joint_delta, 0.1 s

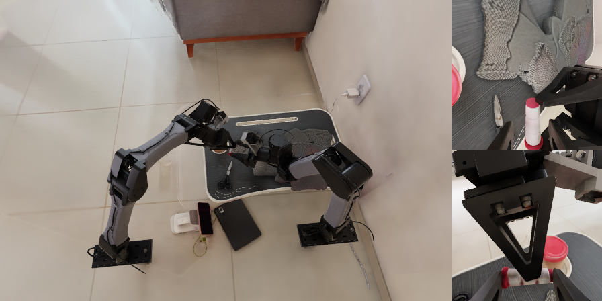R joints 31 105 36 55 -34 -8, 330 -71 118, 41 89 -19, 91 -42 -1, 52. L joints -41 128 111 -43 34 -31, 343 -47 120, -7 -67 -74, -31 -69 66, 37. Camera -135 -4 995, 46 -3 -88, -9 -100 -2

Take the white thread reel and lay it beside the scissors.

R500500500500500500496 L491512499514498490499
